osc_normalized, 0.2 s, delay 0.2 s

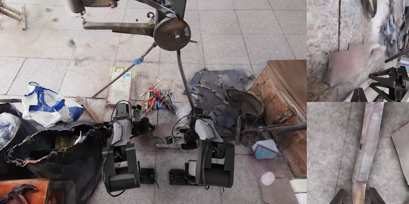R 149 -95 15, -9 30 -95, 98 21 -2, 35. L 215 50 73, 26 -72 -64, 5 -65 76, 0. Camera -154 39 933, 52 1 -86, 3 -100 0

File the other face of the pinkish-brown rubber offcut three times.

[-0.013, 0.000, -0.006, -0.002, 0.018, -0.012, 0.35, -0.007, 0.001, -0.008, -0.001, 0.004, -0.005, 1.00]
